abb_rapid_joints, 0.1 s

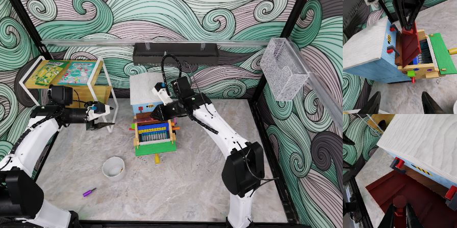R joints 28 109 105 -44 -34 6, 393 12 268, 24 75 -61, 66 -59 -47, 17. L joints 3 89 81 -46 53 79, 372 182 284, 39 -79 -48, -87 -14 -47, 58. Camera -124 -68 885, 65 1 -76, 1 -100 0
T_ROB_R: MoveAbsJ [28.3,109.2,105.0,-44.2,-34.1,5.6], vmax, fine, tool0;
T_ROB_R: g_MoveTo 16.5;
T_ROB_L: MoveAbsJ [3.0,88.8,81.4,-46.4,53.3,79.2], vmax, fine, tool0;
T_ROB_L: g_MoveTo 57.9;

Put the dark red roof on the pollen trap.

T_ROB_R: MoveAbsJ [29.3,104.5,95.4,-34.8,-30.9,4.6], vmax, fine, tool0;
T_ROB_R: g_MoveTo 0.0;
T_ROB_L: g_MoveTo 58.2;
